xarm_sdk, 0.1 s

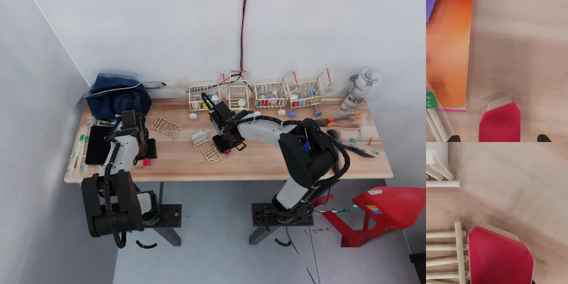R 256 -33 37, 21 14 -97, 51 -86 -1, 32. L 222 263 43, 28 3 -96, 13 -99 0, 53. Camera -193 18 894, 48 -1 -88, -1 -100 0
right.set_servo_cartesian([256.0, -32.9, 36.9, -179.3, -14.7, 30.3])
right.set_gripper_position(290)
left.set_servo_cartesian([221.5, 262.7, 43.3, 179.7, -16.4, 7.4])
left.set_gripper_position(483)

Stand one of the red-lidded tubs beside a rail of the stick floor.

right.set_servo_cartesian([256.2, -34.8, 36.9, -179.8, -14.7, 30.0])
right.set_gripper_position(197)
left.set_servo_cartesian([213.5, 260.6, 36.6, 179.6, -13.7, 7.0])
left.set_gripper_position(479)
